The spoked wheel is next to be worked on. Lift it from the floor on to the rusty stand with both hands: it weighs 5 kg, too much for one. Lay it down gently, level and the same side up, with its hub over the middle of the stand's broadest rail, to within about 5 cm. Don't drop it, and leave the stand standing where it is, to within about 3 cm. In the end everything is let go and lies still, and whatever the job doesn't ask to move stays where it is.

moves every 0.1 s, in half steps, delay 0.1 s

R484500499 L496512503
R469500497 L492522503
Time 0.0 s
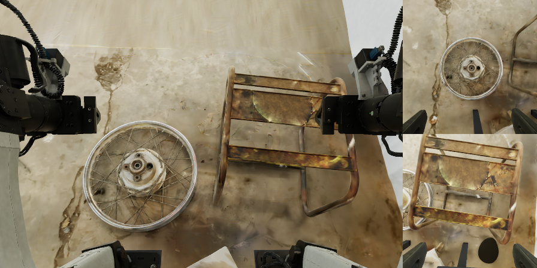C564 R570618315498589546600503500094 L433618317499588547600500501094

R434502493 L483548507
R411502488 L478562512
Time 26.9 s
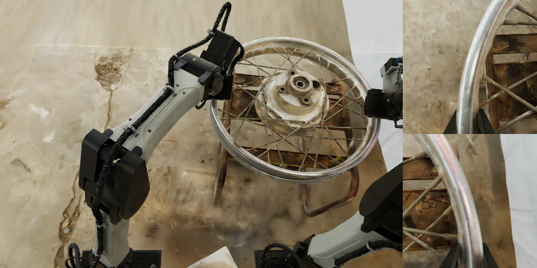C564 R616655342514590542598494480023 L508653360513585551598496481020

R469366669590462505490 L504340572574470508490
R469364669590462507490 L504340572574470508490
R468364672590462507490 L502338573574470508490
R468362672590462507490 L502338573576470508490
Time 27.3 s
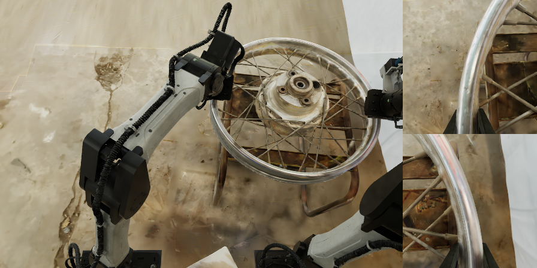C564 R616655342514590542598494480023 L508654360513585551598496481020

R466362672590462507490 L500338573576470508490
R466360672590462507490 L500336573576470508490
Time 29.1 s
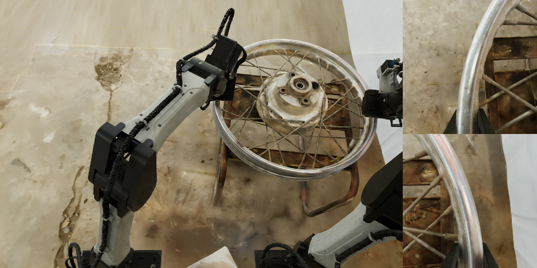C564 R618660346514590542598494481023 L511660364514585552598496481020

R472352683600462504490 L502338585582470507490
R471356681600464504490 L502342585582470507490
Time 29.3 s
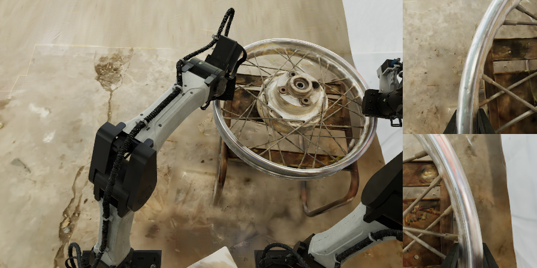C564 R618660347514590542598494481023 L511659364514584552598496481020

R469360681598464504490 L502346583580470507490
R469364680598464504490 L502350583580470507490
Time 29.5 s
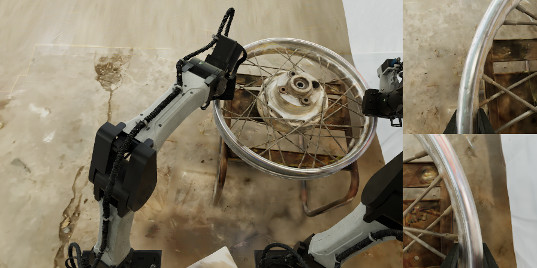C564 R619660347514589543598494481023 L511659364514584553598496481020

R469368678598464504490 L501356579578470507490
R468372676596464504490 L501360579578470507490
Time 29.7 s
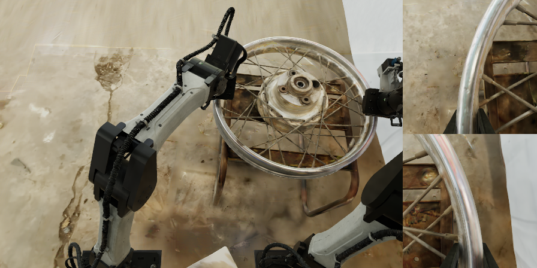C564 R619660347514589544598494481023 L511659365514583553598496481020

R468376674596464504490 L501364577578470507490
R468380672594464505490 L498366575576470508490
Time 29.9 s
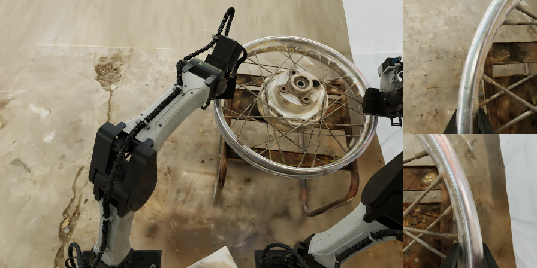C564 R619660348514588545598494481023 L511659365514583554598495481020

R465386670592464507490 L498368573575470510490
R465390666592462507490 L495370570575470510490
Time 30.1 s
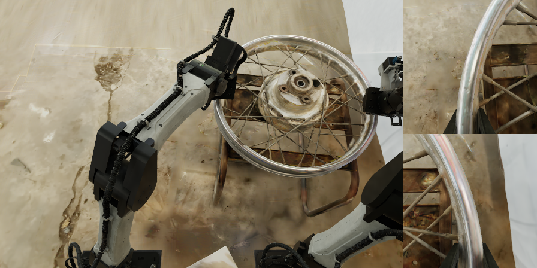C564 R619660349515588545598494481023 L512660366515582555598495481020

R463400664590464507490 L495380568571470511490
R462410662587464510490 L495390566569470513490
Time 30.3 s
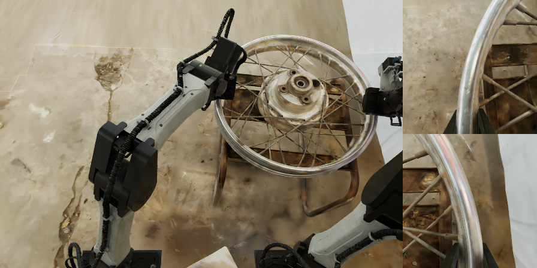C564 R619660349515588545598494481023 L512660366515582555598495481020

R462420660585464510490 L492400564565470513490
R460430659583466512490 L492412562563472516490
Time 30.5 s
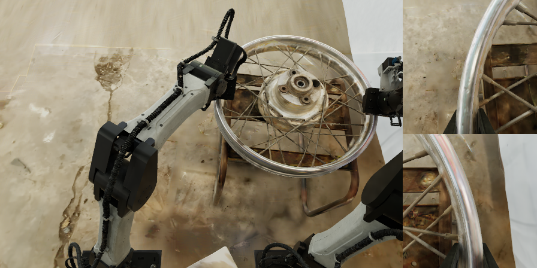C564 R619660349515588545598494481023 L512660366515582555598495481020

R459440655581466513490 L492424560561472516490
R459452653580466515490 L491434556560472518490
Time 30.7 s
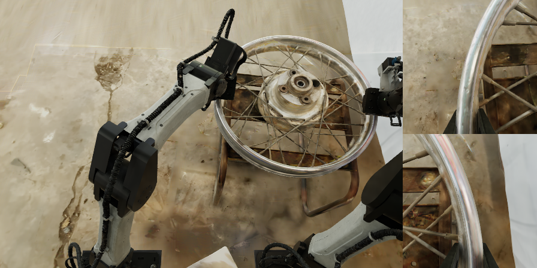C564 R619660349515588545598493481023 L512660366515582556598496480020

R456458651576468516490 L488442553556472519490
R456466647574470518490 L488450549552470518490
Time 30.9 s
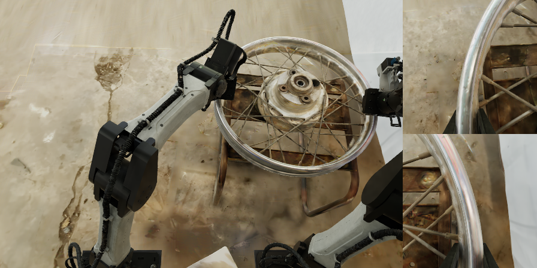C564 R619660349514588546598493483023 L512660367515581557598496479020

R455474643570472521490 L486458547550470520490
R455480641568472521490 L485466543546472521490
